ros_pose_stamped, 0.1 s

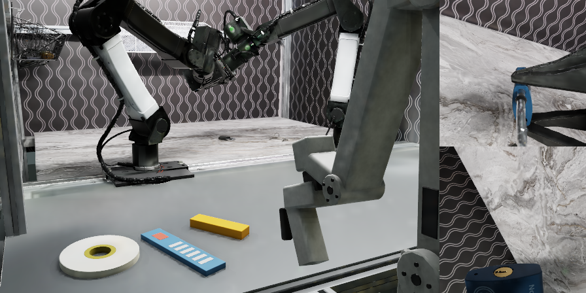R 281 30 206, 38 71 -59, -49 -38 -78, 39. L 224 65 211, 91 -34 -26, -20 -88 43, 35. Camera -944 541 271, 89 -41 -21, -42 -91 0
right_pose: {position: {x: 0.2811, y: 0.0304, z: 0.2060}, orientation: {x: -0.830, y: 0.323, z: -0.055, w: 0.451}}
right_gripper: {position: 0.0386}
left_pose: {position: {x: 0.2237, y: 0.0647, z: 0.2114}, orientation: {x: 0.792, y: 0.043, z: 0.559, w: 0.244}}
left_gripper: {position: 0.0348}

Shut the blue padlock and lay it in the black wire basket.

right_pose: {position: {x: 0.2813, y: 0.0303, z: 0.2061}, orientation: {x: -0.830, y: 0.323, z: -0.055, w: 0.451}}
right_gripper: {position: 0.0000}
left_pose: {position: {x: 0.2339, y: 0.0549, z: 0.2132}, orientation: {x: 0.797, y: 0.036, z: 0.548, w: 0.252}}
left_gripper: {position: 0.0358}
